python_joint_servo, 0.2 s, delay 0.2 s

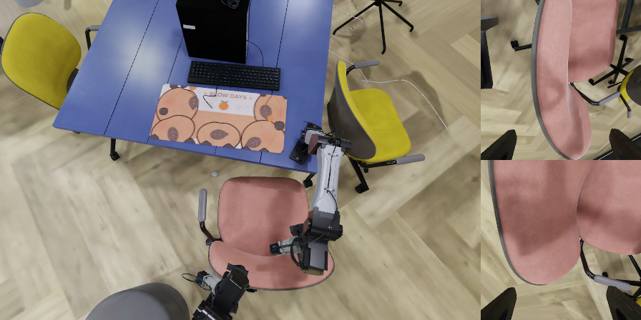R joints 109 123 119 -75 -2 70, -155 32 147, -10 18 -98, 63 -75 -20, 89. L joints -94 46 40 -62 3 -107, -20 223 114, -7 -38 -92, 22 -91 36, 92. Camera 9 154 1074, 18 -30 -94, -86 -51 0
right.servo_j([1.905, 2.140, 2.085, -1.314, -0.032, 1.214])
right.gripper.move(0.089)
left.servo_j([-1.643, 0.800, 0.698, -1.078, 0.044, -1.859])
left.gripper.move(0.092)

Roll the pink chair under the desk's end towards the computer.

right.servo_j([1.995, 2.326, 2.349, -1.372, -0.081, 1.280])
left.servo_j([-1.646, 0.809, 0.686, -1.073, 0.022, -1.871])
